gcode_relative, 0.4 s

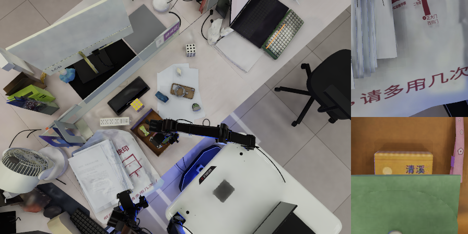R 384 -9 99, -2 14 -99, 100 0 -2, 68. L 270 352 177, 31 -15 -94, -43 -90 0, 87. Camera 307 0 1279, 9 -10 -99, -73 -69 0

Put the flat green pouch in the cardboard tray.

T1 G91 G1 X0.8 Y2.2 Z-28.5 A0.1 B-0.1 C-0.1 S60.3
T2 G91 G1 X0.0 Y0.0 Z0.0 A0.0 B0.0 C0.0 S87.8
